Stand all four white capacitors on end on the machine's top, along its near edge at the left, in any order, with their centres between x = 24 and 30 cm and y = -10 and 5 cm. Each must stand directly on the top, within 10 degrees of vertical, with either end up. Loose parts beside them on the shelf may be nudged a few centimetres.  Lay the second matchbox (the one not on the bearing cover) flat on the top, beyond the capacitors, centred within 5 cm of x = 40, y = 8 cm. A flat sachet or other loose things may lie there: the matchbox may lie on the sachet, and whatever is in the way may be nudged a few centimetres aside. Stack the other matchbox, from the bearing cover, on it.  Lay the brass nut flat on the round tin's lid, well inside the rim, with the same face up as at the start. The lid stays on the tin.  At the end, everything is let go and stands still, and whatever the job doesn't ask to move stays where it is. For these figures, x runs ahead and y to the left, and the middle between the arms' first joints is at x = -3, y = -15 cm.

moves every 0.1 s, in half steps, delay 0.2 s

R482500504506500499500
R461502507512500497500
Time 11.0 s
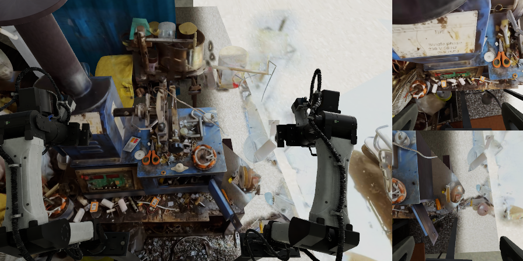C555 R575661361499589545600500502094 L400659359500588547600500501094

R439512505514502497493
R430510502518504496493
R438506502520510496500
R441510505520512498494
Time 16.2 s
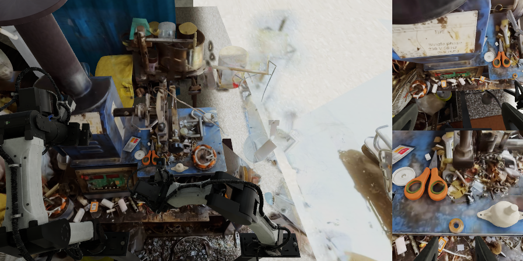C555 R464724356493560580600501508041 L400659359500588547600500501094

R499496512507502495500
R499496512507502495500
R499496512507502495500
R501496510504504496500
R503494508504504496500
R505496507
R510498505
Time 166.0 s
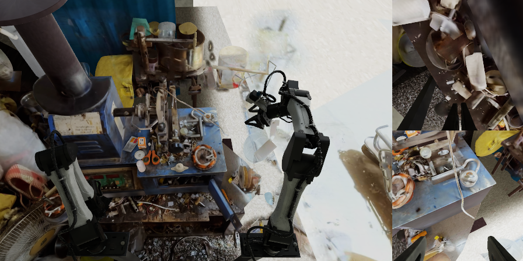C555 R551694409428564527535500594068 L388781335484597518541490591003

L490488519508500503504
L492488519508500501500
L492492521510498503500
L492502525511490507500
L493512534517482512500
L495526536523472516500
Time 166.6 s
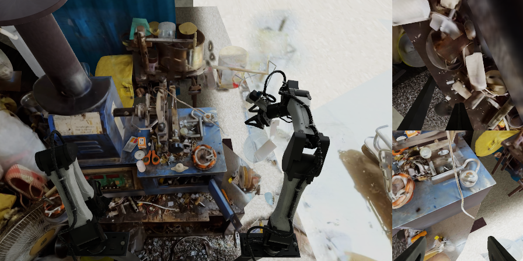C555 R551694409428564527535500594068 L388781335484597519540489591000

L490528541530462521500
L484522549540456524500
L482510549546454522500
L478500548546456520500
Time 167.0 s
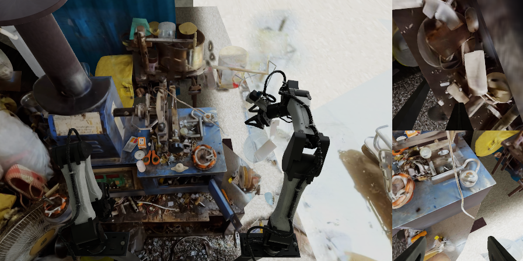C555 R551694409428564527535500594068 L392789336477595521532487594000

L476490548543464516500
L476482546535474513500
L476478540525482510500
L479480532517488508500
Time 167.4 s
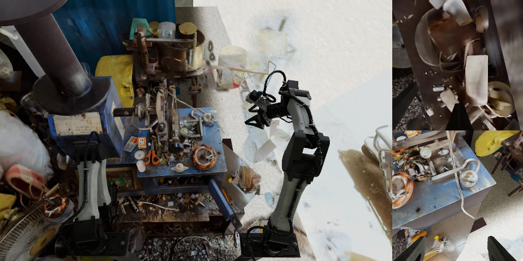C555 R551694409428564527535500594068 L391792338468590530518475595000

L482484524513492507500
L484484523511494507500
L484484523511494507500
L484486519509494507500
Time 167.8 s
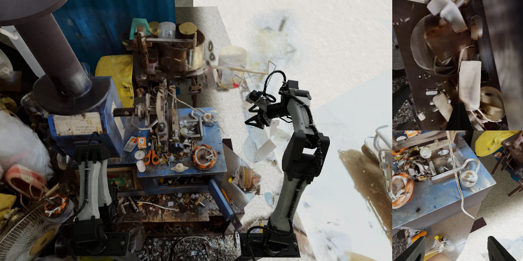C555 R551694409428564527535500594068 L391792339467589532517472595000

L484486519509494507500
L484486519509496507500
L484486519509496507500
L484486519509496507500
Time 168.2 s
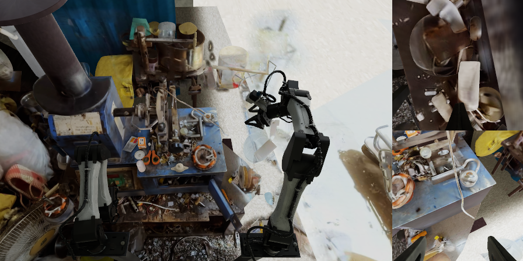C555 R551694409428564527535500594068 L391792339467589532516472595000

L484486517507496507500
L484486517507496507500
L484486517507496507500
L484486517507496507500
L484486517507496507500
L484486517507496507500
L486488517507496507500
L490488517508496505500
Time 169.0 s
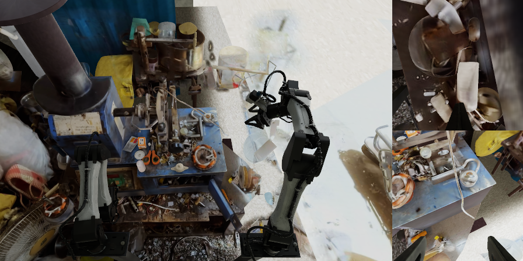C555 R551694409428564527535500594068 L391791340466588532516472595000

L493490515506498505500
L495490514506498503500
L495492514506498503500
L495492514506498501500
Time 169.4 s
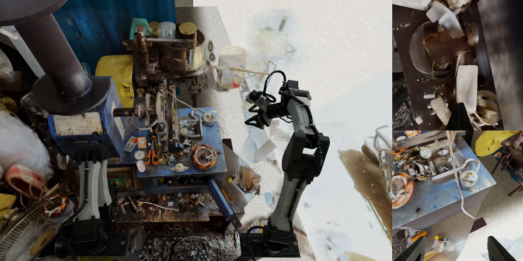C555 R551694409428564527535500594068 L390791340464588532516471595000

L497492514506498501500
L497492514
L497492514
L497492514
L497492514
L497492514
L497492514
L497492514506500501540
L497492514506500501540
L497492512506500501528
L499494510504500500505
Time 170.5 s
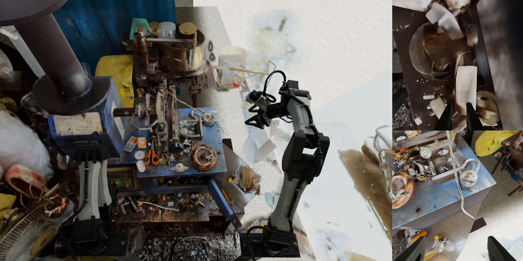C555 R551694409428564527535500594068 L390791341464587533516470594040

L499494508
L499494508
L499494508
L497494508
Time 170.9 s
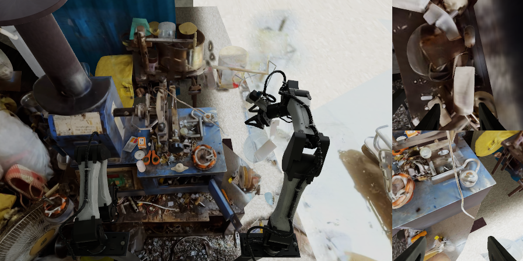C555 R551694409428564527535500594068 L390791341464587534516470594043

L499494508
L499494508
L499494508
L497494508
L497496508
L499496508
L499494508
L499494508
L497496508
L497496508
L499494508
L499494508
L499494508
L497502510
L495508514504498500500
L495508512
L495512506
L496516500500498502500
L496516498
L495520491
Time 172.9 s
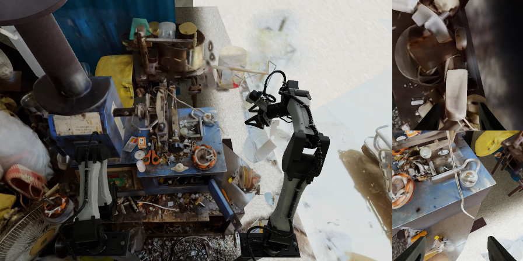C555 R551694409428564527535500594068 L389791345463585537516466593043

L495524488498498502500
L497522488
L497516486
L497510486
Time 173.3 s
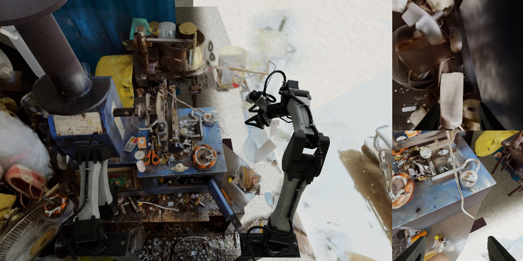C555 R551694409428564527535500594068 L389793346463585538516466593043

L497508488
L497508486
L497510484
L497510484
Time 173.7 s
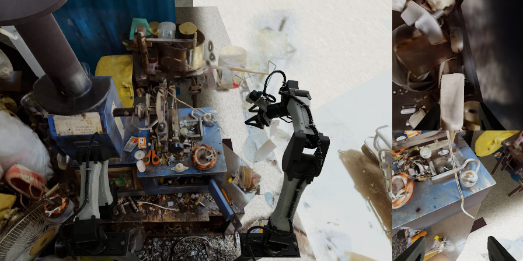C555 R551694409428564527535500594068 L388793346463584538516465592043

L499510484
L499510484
L497510484
L499510484
L499510484
L499510484
L499510484
L499510484
L499510484
L499508486
L499504492
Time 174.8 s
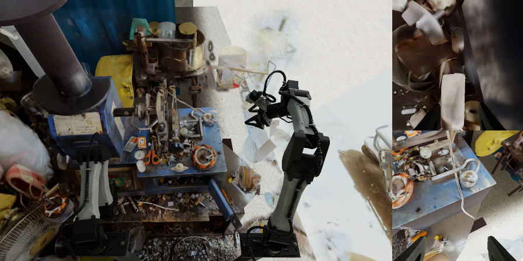C555 R551694409428564527535500594068 L388794345462585537516466593043

hold
hold
hold
hold
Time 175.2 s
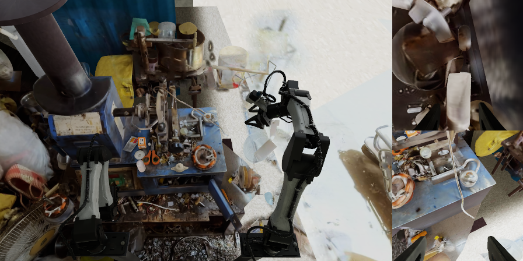C555 R551694409428564527535500594068 L388794344462585537516467593043

L498508502
L495514506
L498512504
L498512502
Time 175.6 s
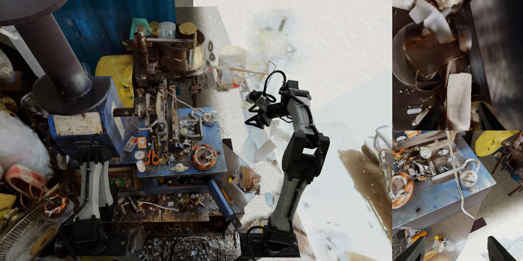C555 R551694409428564527535500594068 L388795345462585537515466593043

L500514502500502500500
L500514504
L500514504
L499512508502504500500
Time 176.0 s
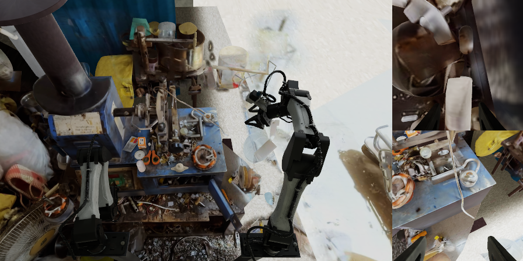C555 R551694409428564527535500594068 L387797345462585537515466593043

L499510508
L501506506
L504504504
L504504502
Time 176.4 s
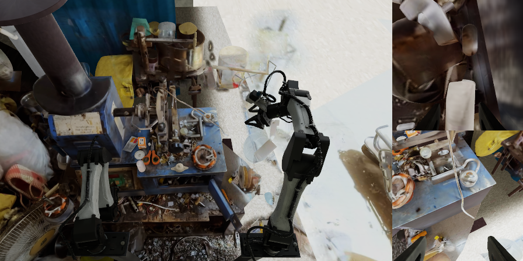C555 R551694409428564527535500594068 L387799346461584538514465592043

L504504502
L504504502
L504504502
L504504502
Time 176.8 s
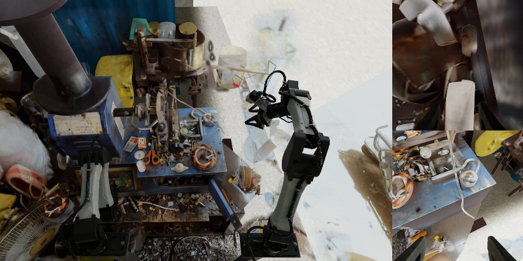C555 R551694409428564527535500594068 L387799346461584538514465592043

L504504502
L504504502
L504504502
L504504502
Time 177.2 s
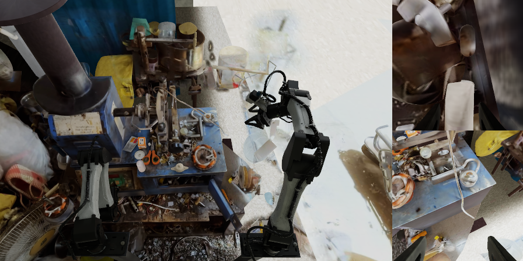C555 R551694409428564527535500594068 L387799346461584538516465592043

L504504500
L504504500
L504504500
L504504500
L504504500500500498493
L504502500500500498493
L504502500500500498486
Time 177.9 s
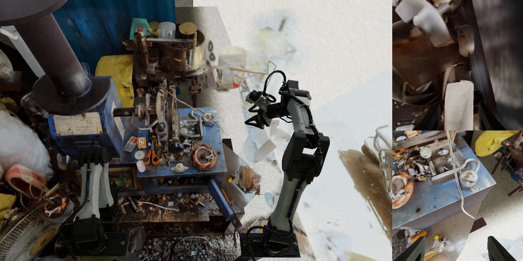C555 R551694409428564527535500594068 L387799346461584538516465592041

L504502502500500498486
L504500500500500498486
L505500494498500498486
L505500494498500498493
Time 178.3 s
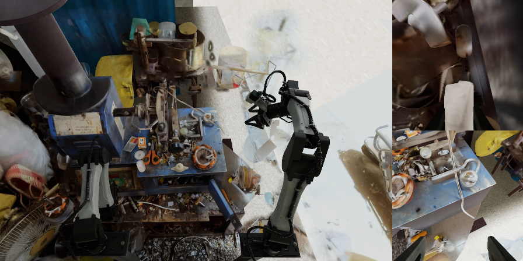C555 R551694409428564527535500594068 L387799347461583539516464592028

L505500494498500498493
L505500494498500498493
L505500494
L505500494
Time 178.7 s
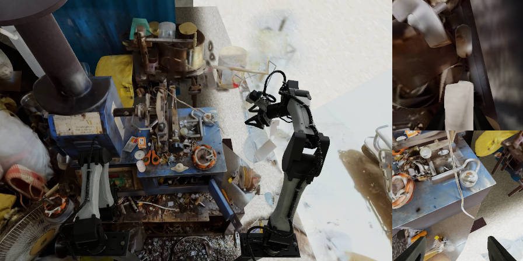C555 R551694409428564527535500594068 L387799347461583539516464592028

L505500494
L505500494
L505500494
L505500494
L503500494
L503500494
L503498494
L503498494
L503500494
L503500494
L509486491498498502490
L513474489495498506490
L517466485495496506490
L515460487497496506490
L505444490505490509490
L497434486509486509490
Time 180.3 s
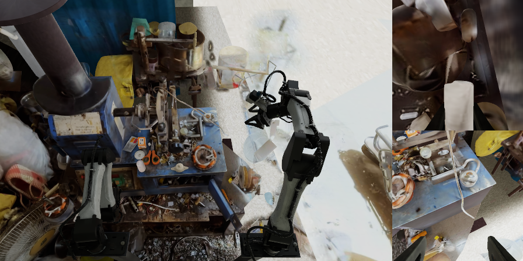C555 R551694409428564527535500594068 L391798344463585537518467593028

L496430476501494516490
L496430478494502522490
L497434494492514527490
L496442498485522529490
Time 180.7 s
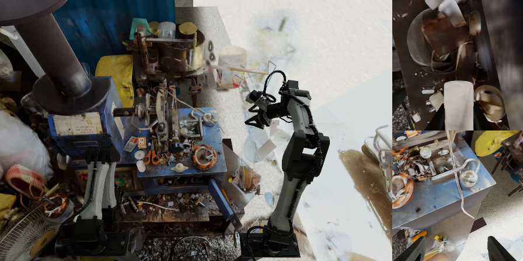C555 R551694409428564527535500594068 L393791339462586535518470594028

L495452493481528532490
L495456488475534534490
L495458484473538536490
L496458482471540536490
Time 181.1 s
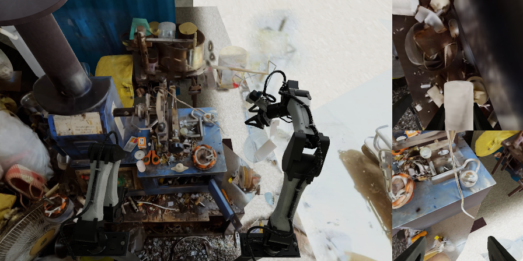C555 R551694409428564527535500594068 L396785341459584536533477592028

L494458481471540538490
L494458479471542538490
L492458479471542538490
L490458477471542538490
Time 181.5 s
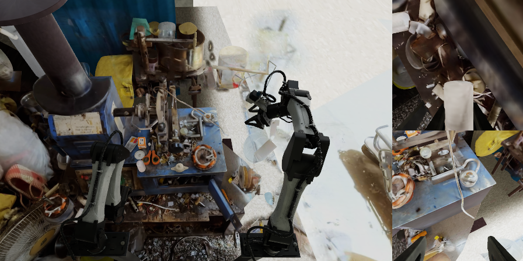C555 R551694409428564527535500594068 L398781341457583535553492584028

L490456477471542538490
L492456479473542538490
L492456481471544538490
L490456481471544538490
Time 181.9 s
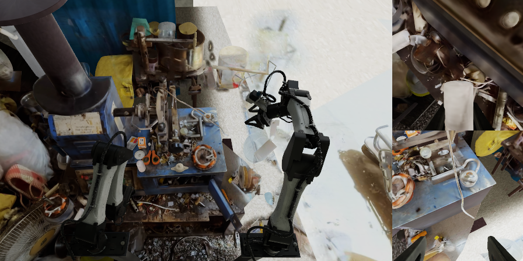C555 R551694409428564527535500594068 L400777339455583534570508571028

L490456481470542540490
L490456479470542540490
L490456479470544540490
L486456479470542540490
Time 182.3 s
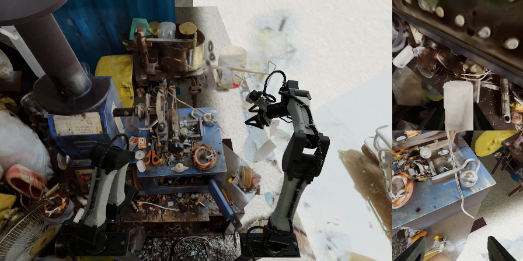C555 R551694409428564527535500594068 L403773338454582534582524553028

L486454481470542540490
L486452479470544540490
L486450481470544540490
L486450479470544540490
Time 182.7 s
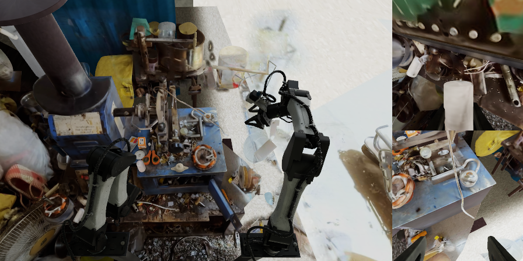C555 R551694409428564527535500594068 L405769338452581534587539531028

L484450478470544542490
L486448479470544542490
L487446483472544540490
L493444487474544540490
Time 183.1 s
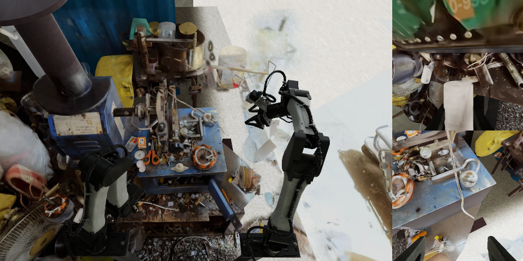C555 R551694409428564527535500594068 L406764336450579535586551506028

L493442489474544540490
L493442487472546542490
L499440494474544542490
L506438499476546542490
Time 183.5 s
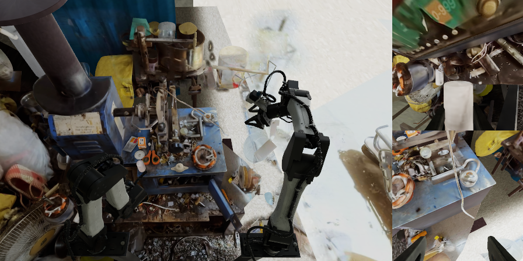C555 R551694409428564527535500594068 L408758334449578536578560481028

L510434501476544542490
L512432503476544544490
L513428507478542544490
L515424509478544546490
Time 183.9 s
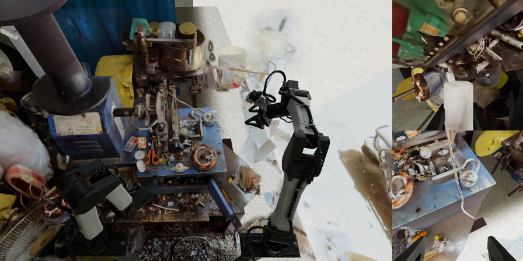C555 R551694409428564527535500594068 L414751334447576538561565456028

L519418514478542546490
L521416516478542548490
L522414518475542550490
L522414518475542552490
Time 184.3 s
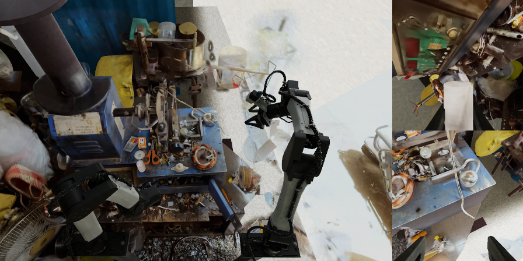C555 R551694409428564527535500594068 L420744336445573540544567440028

L520414518473542554490
L520416518473544558490
L518420518471544560490
L520420518473544560490
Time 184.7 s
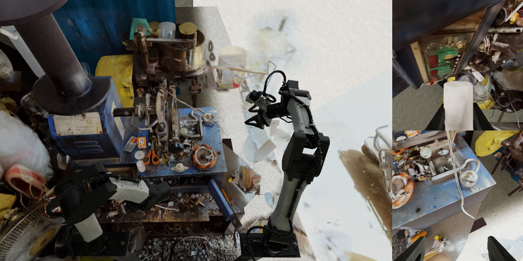C555 R551694409428564527535500594068 L429735341441569543519563425028

L524420522473544558490
L528420527473544558490
L528424529475544558490
L527428531475544558490
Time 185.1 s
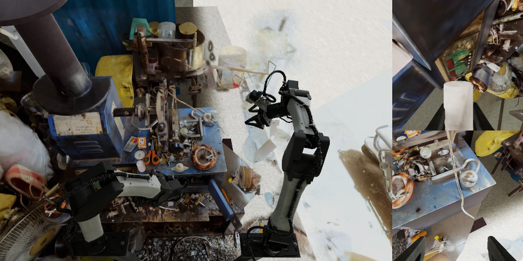C555 R551694409428564527535500594068 L437727345438564546494555416028

L527434533475546560490
L529438535475546558490
L529442539475546558490
L528444541475546558490
